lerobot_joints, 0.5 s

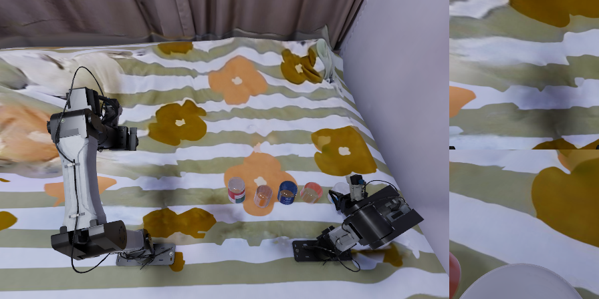R joints -64 81 24 -25 -60 -77, 211 -413 43, 81 31 -49, 32 -94 -6, 59. L joints 12 78 100 -85 6 12, 276 352 298, 45 -1 -89, -1 -100 1, 92. Camera -156 39 899, 55 -1 -83, -2 -100 0
{"right_j1.pos": -64.2, "right_j2.pos": 80.5, "right_j3.pos": 23.8, "right_j4.pos": -25.3, "right_j5.pos": -60.4, "right_j6.pos": -76.5, "right_grip.pos": 64, "left_j1.pos": 12.4, "left_j2.pos": 78.5, "left_j3.pos": 100.0, "left_j4.pos": -85.5, "left_j5.pos": 6.3, "left_j6.pos": 11.6, "left_grip.pos": 100}

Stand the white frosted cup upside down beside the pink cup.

{"right_j1.pos": -65.3, "right_j2.pos": 83.5, "right_j3.pos": 22.1, "right_j4.pos": -20.8, "right_j5.pos": -64.5, "right_j6.pos": -80.2, "right_grip.pos": 59, "left_j1.pos": 12.4, "left_j2.pos": 78.5, "left_j3.pos": 100.0, "left_j4.pos": -85.5, "left_j5.pos": 6.3, "left_j6.pos": 11.6, "left_grip.pos": 100}
